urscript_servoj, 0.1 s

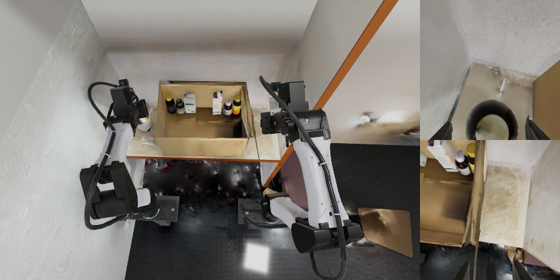R joints 9 63 78 -72 0 0, 247 -188 643, 55 9 -83, 16 -99 0, 36. L joints 12 74 49 -16 -2 -2, 369 317 535, 73 20 -65, 26 -96 0, 63. Camera -154 -14 1269, 46 3 -89, 4 -100 -1
servoj([0.1652, 1.0910, 1.3603, -1.2620, 0.0047, 0.0050]) # right
rq_move(155) # right
servoj([0.2145, 1.2938, 0.8560, -0.2745, -0.0328, -0.0303]) # left
rq_move(81) # left

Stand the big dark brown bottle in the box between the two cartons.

rq_move(158) # right
servoj([0.2080, 1.3076, 0.8581, -0.2773, -0.0359, -0.0377]) # left
